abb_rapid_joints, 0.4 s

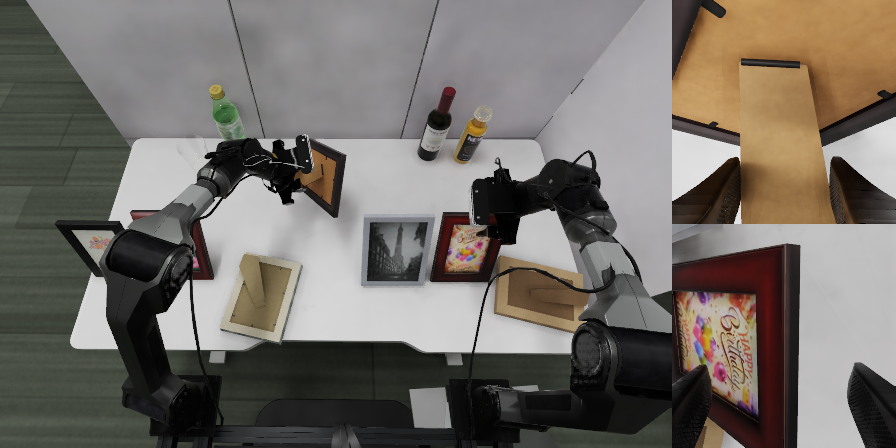R joints -4 94 -74 11 62 -101, 356 -293 188, 23 21 -95, 97 2 24, 73. L joints -19 118 -94 -21 43 77, 475 100 130, 34 -36 -87, -94 -21 -28, 46. Camera 3 -5 848, 44 2 -90, 3 -100 -1
T_ROB_R: MoveAbsJ [-4.3,94.1,-73.8,11.5,62.1,-100.7], vmax, fine, tool0;
T_ROB_R: g_MoveTo 72.8;
T_ROB_L: MoveAbsJ [-18.7,117.6,-93.8,-21.0,43.4,77.2], vmax, fine, tool0;
T_ROB_L: g_MoveTo 46.4;

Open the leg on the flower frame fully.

T_ROB_R: g_MoveTo 73.5;
T_ROB_L: MoveAbsJ [-15.4,118.3,-89.4,-45.2,42.4,81.2], vmax, fine, tool0;
T_ROB_L: g_MoveTo 1.6;
